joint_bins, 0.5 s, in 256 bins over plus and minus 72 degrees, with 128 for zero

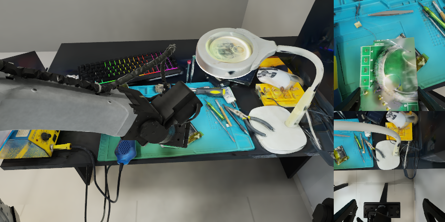R joints -22 62 91 -93 -10 -20, 185 -352 316, 48 -1 -88, 0 -100 1, 93. L joints -58 102 63 -23 -23 -40, 271 -4 69, 55 -16 -82, -23 -97 4, 77. Camera -84 10 551, 67 -2 -74, -4 -100 0

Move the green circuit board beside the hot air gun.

128 128 128 128 128 128 255 121 141 142 101 119 73 192
